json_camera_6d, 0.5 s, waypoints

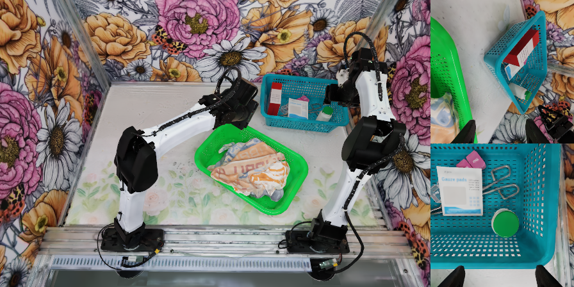R 451 -152 939, 6 22 97, 99 13 -9, 68. L 121 -111 868, 46 -11 88, 42 -85 -33, 47. Camera 888, 0 -55 -84
{"right": {"position": [0.451, -0.152, 0.939], "rotation": [0.144, -0.967, 0.211, 0.988, 0.129, -0.086], "gripper": 0.068}, "left": {"position": [0.121, -0.111, 0.868], "rotation": [-0.785, -0.519, 0.339, 0.419, -0.847, -0.327], "gripper": 0.047}}

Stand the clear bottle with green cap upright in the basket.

{"right": {"position": [0.439, -0.123, 0.880], "rotation": [0.152, -0.966, 0.208, 0.987, 0.136, -0.091], "gripper": 0.068}, "left": {"position": [0.121, -0.111, 0.868], "rotation": [-0.785, -0.519, 0.340, 0.419, -0.847, -0.326], "gripper": 0.048}}
